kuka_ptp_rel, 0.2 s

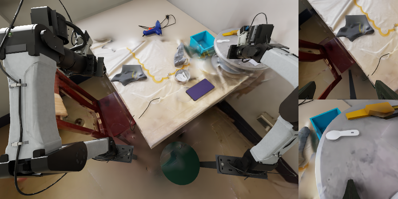R joints 2 116 96 -21 -1 0, 566 -289 163, 74 4 -67, 5 -100 -1, 0. L joints 13 77 99 -85 6 11, 272 355 307, 47 1 -88, 2 -100 0, 92. Camera -25 83 675, 45 9 -89, 10 -99 -5

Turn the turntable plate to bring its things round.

R: PTP_REL {A1 -2.22, A2 -3.39, A3 -4.69, A4 1.20, A5 -0.28, A6 -0.05}
